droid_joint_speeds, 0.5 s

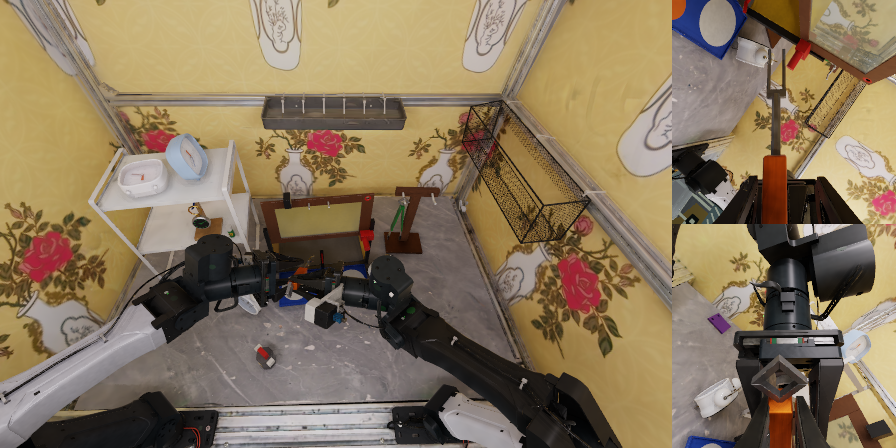R joints 37 67 38 28 -43 -54, 214 6 287, 17 99 -2, 58 -8 81, 16. L joints -39 69 53 -8 26 -108, 256 12 267, 38 -85 -36, 57 -9 82, 43. Camera -63 -63 801, 65 -2 -76, -2 -100 1

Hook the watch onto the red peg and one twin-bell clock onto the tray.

[0.00, 0.00, 0.00, 0.00, 0.00, 0.00, 1.00, -0.01, 0.00, 0.00, 0.00, -0.02, -0.01, 0.52]
